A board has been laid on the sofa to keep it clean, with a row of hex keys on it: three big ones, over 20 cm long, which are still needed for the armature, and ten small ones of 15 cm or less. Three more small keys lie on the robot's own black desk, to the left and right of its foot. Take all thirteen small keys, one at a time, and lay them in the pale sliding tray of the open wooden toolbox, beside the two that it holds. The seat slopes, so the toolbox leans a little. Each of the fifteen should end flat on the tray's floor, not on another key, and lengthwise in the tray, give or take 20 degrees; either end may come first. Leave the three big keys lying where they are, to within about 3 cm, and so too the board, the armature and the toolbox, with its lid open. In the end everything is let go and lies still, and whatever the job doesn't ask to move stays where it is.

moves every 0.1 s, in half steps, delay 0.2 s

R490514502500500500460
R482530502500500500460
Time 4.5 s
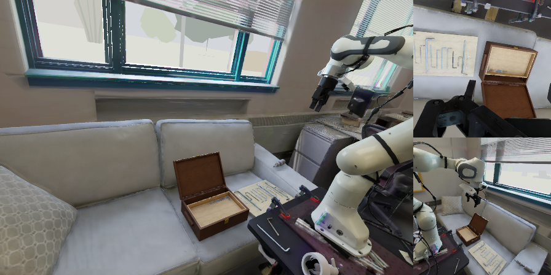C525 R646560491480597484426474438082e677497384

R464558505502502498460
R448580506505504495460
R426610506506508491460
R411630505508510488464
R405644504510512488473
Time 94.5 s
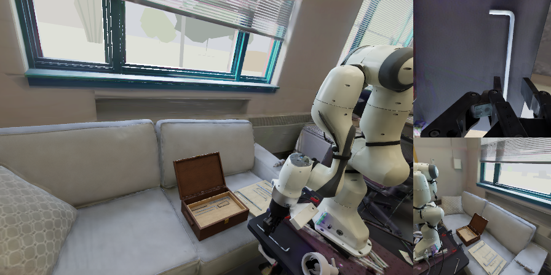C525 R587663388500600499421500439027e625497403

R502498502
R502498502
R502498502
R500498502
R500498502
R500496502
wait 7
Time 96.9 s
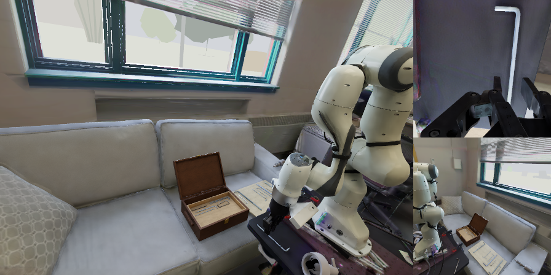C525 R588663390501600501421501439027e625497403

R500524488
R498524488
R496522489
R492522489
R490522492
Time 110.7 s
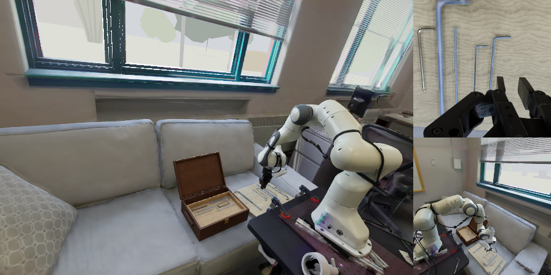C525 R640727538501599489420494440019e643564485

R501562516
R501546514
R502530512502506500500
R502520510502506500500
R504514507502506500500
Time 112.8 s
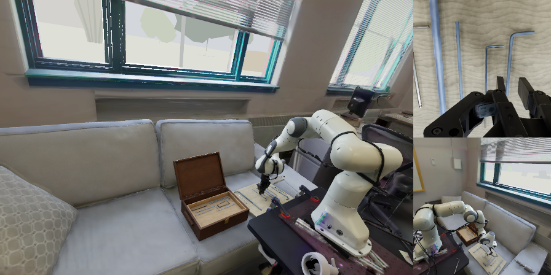C525 R642741541501599490418495443019e643580485

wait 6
R500504498500496500500
R499512496500492500500
R499516496500492500500
R499520496500492500500
R500520500500492500500
R501518504502492500500
R500516508502494500500
R500514510502494500500
R500514512502494500500
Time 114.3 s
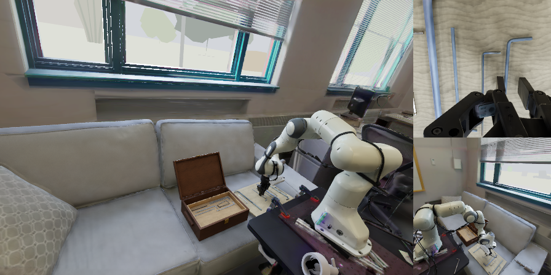C525 R642742539501599489418495443019e643581485

R500514512502494500500
R502512512502494500500
R502510510502494500500
R502510510502494500500
R502508510502494500500
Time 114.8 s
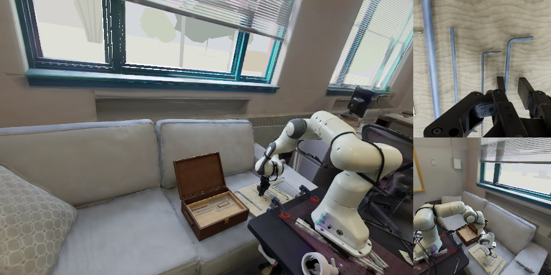C525 R641743539501599489418495443019e643582485

R502508508502494500500
R501506506
R501504504
hold
hold
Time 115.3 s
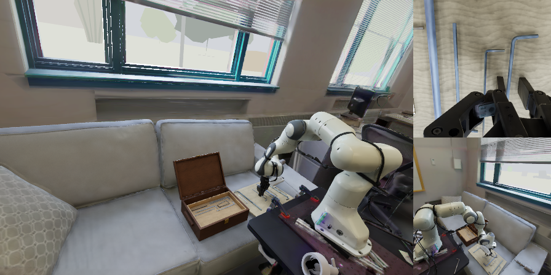C525 R642744540501599490419495441019e643583484

hold
hold
hold
R500500498500500500481
R500500498500500500481
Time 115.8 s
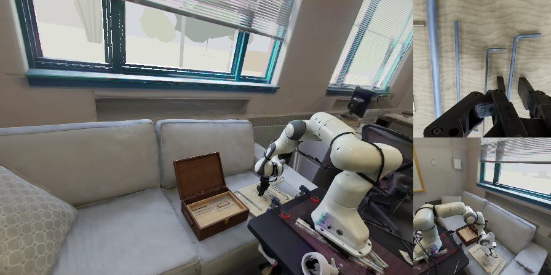C525 R642745541502599490420495441019e643584484

R500500498500500500483
R500502498500500500492
R498480500
R498460502
R492422502500494502500
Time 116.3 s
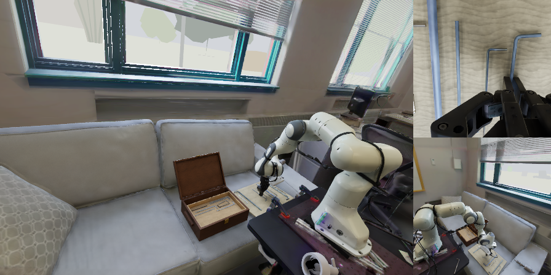C525 R642745541502599490420496441003e643583484

R487386496498488502497
R453360467498468502497
R418344435496452503497
R379360395494436501497
R358378369494424501497
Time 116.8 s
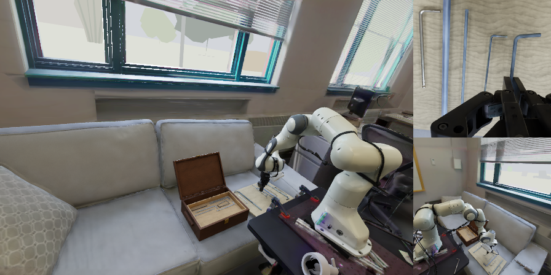C525 R639734543502600492426496433003e641574484

R353402354494416501497
R356420351496410503497
R365432353496406503497
R370440358496404503497
R372448360496408503497
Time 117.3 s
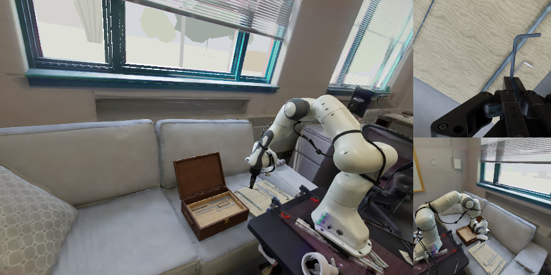C525 R610718524506600492468494406003e627555478

R371454364498410502497
R371466364498416502497
R372478366498422502497
R391504383498438502497
R412528403498452502497
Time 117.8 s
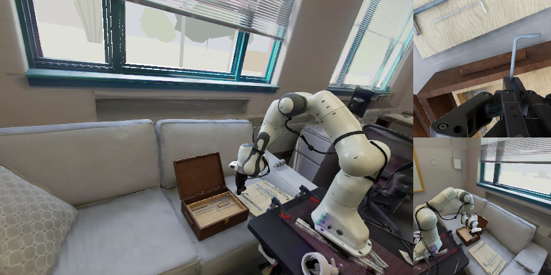C525 R586714502508600494521493402003e612548469

R450552441500472502497
R480572471500486502497
R502574502500494502497
R516568517
R514552522
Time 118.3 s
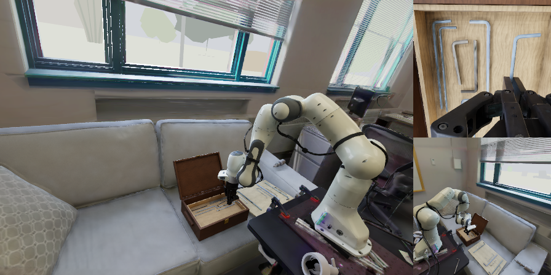C525 R569721482509599495548491413003e600553460

R510538520
R503524516
R498516513
R496510509
R495506507
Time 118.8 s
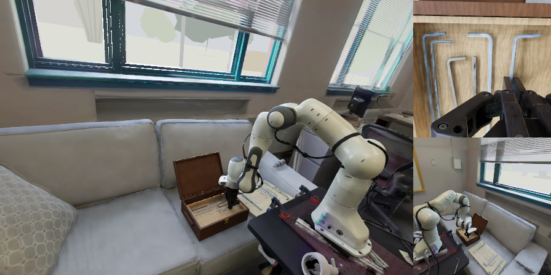C525 R572730484510599496549492413003e599562461

R497504505
R497500505
R497500505
R497498505
R497498505
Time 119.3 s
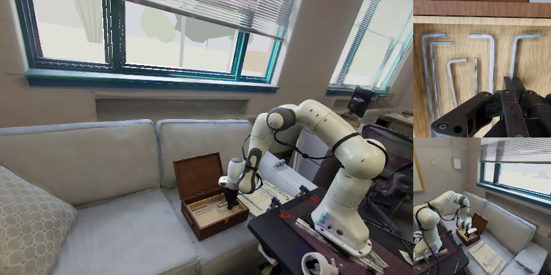C525 R572731484510599496549492413003e599563462

R499498504
hold
hold
R497500496
R495500495
R497500496
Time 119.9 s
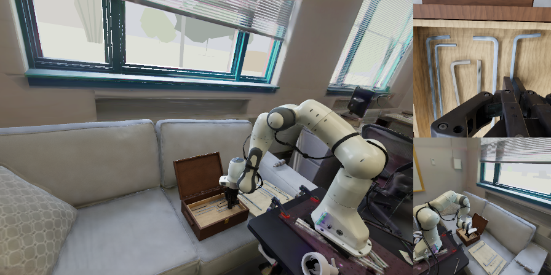C525 R572731485509600496549493413003e600563462

hold
hold
hold
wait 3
R500500500500500500514
R500500500500500500505
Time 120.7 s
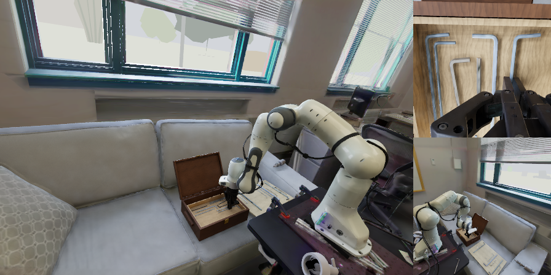C525 R572731485508600496549492413003e600563463

hold
hold
hold
hold
hold
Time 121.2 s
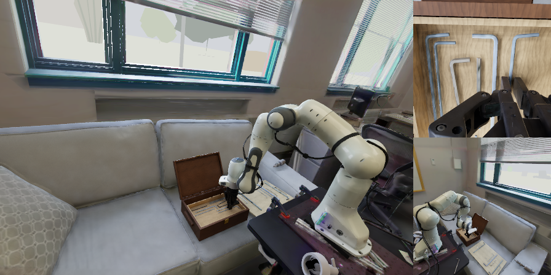C525 R572731485508600496549492413008e600562463

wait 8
R498482500
R496464501
R499428504500504500500
R502394510500508500500
R546378536500522498500
R589376558499536496500
R632404578496552493511
R654434588496562493511
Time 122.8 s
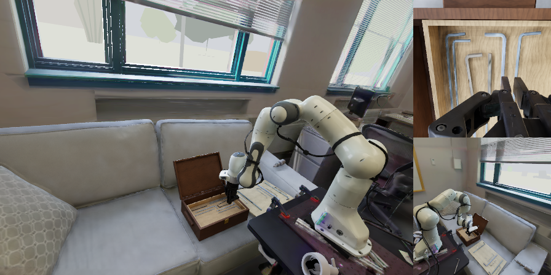C525 R571721490506600498546495411008e603556464

R660464589495572495509
R657484585497576495500
R651498582497580495500
R645504582497584495500
R639512587497584495500
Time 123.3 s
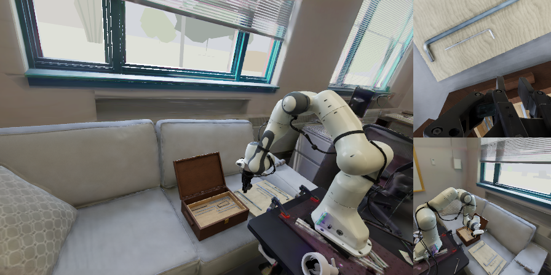C525 R599713510506600495510495401019e621547473

R636520591497586495500
R637530593497584496500
R637536593497584496500
R635542594497580496500
R635546596497576496500
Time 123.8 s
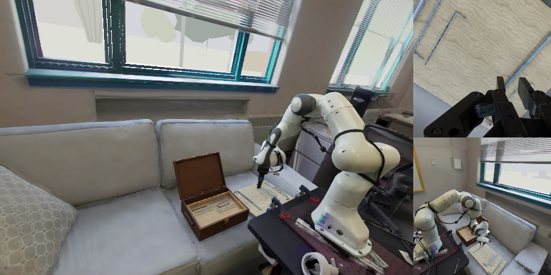C525 R628715528504600493460495408019e637551481

R631554596497570496500
R629562597498564498500
R615574587498550498500
R599582578498538498500
R571588559498524500500
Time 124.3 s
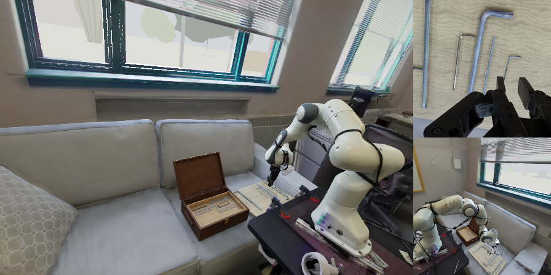C525 R656722544502600491426496433019e652562485

R546590546498516500500
R520580531498510500500
R502568522498506500500
R493550516
R490534512
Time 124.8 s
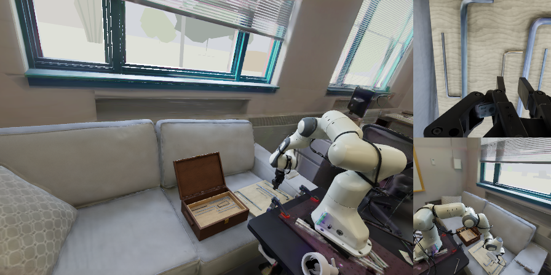C525 R671735552501600491419496442019e660579486

R490518510
R491508508498506500500
R491502506498506500500
R493500504496506501500
R492500502496506501500
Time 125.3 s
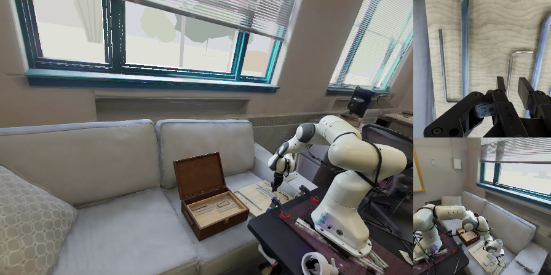C525 R671741554501600491419496441019e660587485

R492502502496506501500
R492502502
R494502501
R496502499
hold
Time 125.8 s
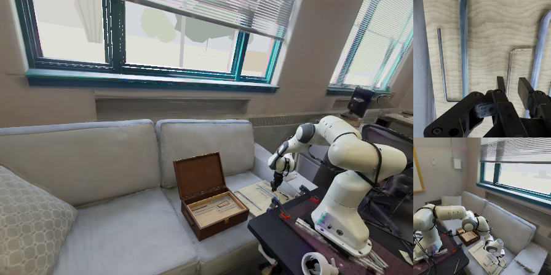C525 R670741554500600490418495443019e660587485

hold
hold
R504498499
hold
hold
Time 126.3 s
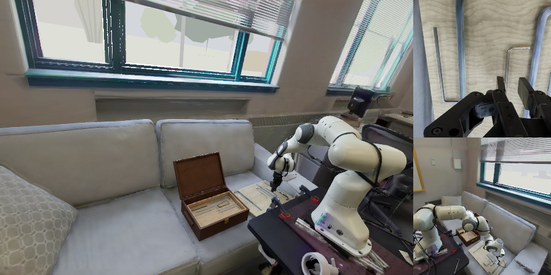C525 R669741554501599490418495443019e659588485

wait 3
R498506502500496500500
R499514504500490500500
R498518502500492500500
R500520502500492500500
R502520502500492500500
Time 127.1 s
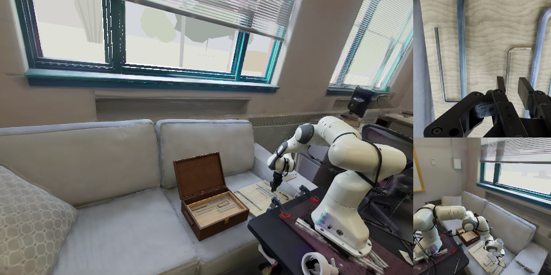C525 R669742554501599490418495443019e659588485

R504518501500492500500
R505514503500492500500
R505512503500494500500
R505510503500494500500
R505508503500494500500
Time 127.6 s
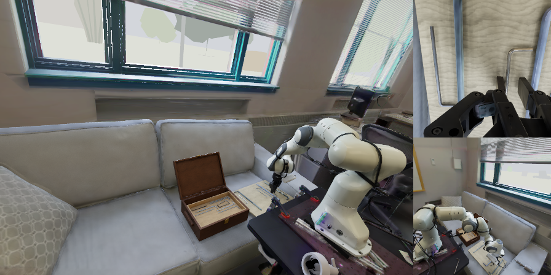C525 R669744554501599490418495443019e659591484

R505506503500494500500
R505506503500494500500
R505504503500494500500
R504504501500494500500
R504504501
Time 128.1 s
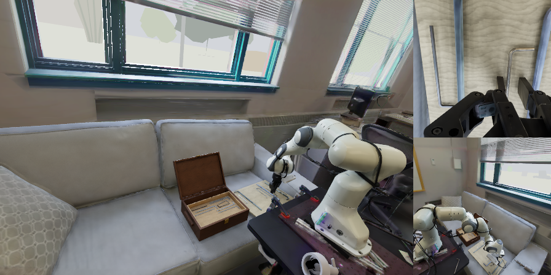C525 R669745554501599489418495442019e659592484

R504502501
hold
hold
hold
hold
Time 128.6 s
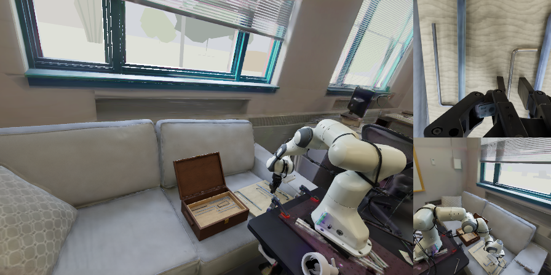C525 R669745554501599490420495440019e659593484

hold
hold
R498500498500500500481
R496500499500500500481
R496500499500500500483
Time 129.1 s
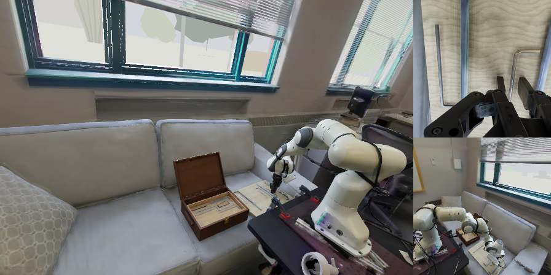C525 R670745554502599490420495440018e660593484

R496500499500502500492
R496500499
hold
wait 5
R500480500
R498460502
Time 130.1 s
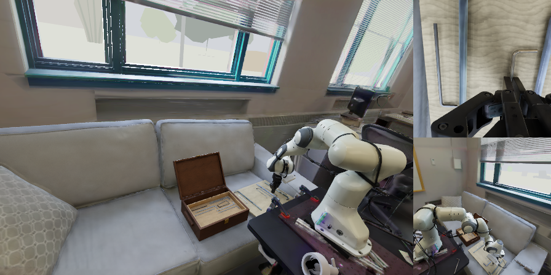C525 R670745554502599490420495440003e660592484

R490424500500498500497
R478390494500496500497
R436370464500484500497
R399364432500474500497
R363378397498464500497
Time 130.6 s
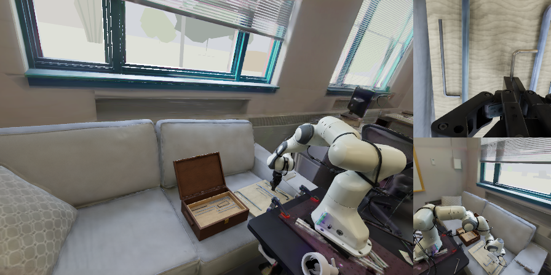C525 R668739556501599490420495440003e658586485

R349394373498456500497
R346412361498450500497
R352424360500444500497
R357432363500440500497
R360438369500438500497
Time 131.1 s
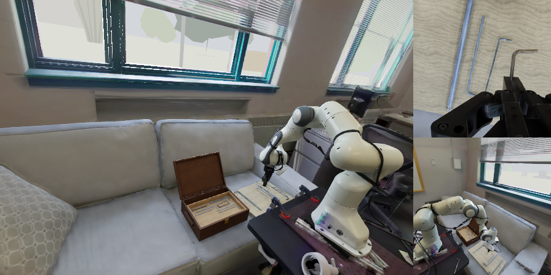C525 R641723542502599490435494424003e645564485

R359442377500436502497
R359444383502434502497
R357448387502434502497
R356452390502434502497
R355458394502434502497
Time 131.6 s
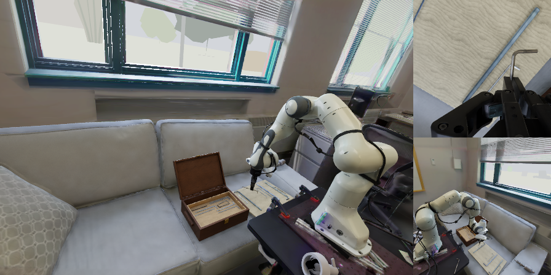C525 R610717519505599490467492406003e627552478

R354462398503434504497
R354468402503434504497
R353470405503436504497
R351476407503440504497
R348482410502442502497
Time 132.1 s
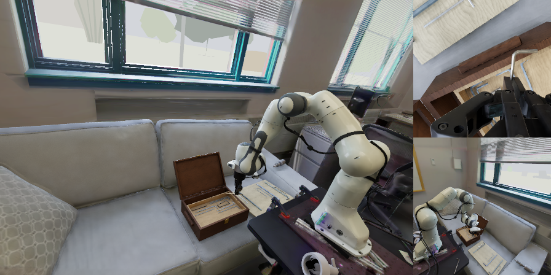C525 R582714501508599492502491400003e611548468

R346496412502448500497
R346510414502450500497
R366536429502460500497
R384562441502468500497
R428582467502478500497
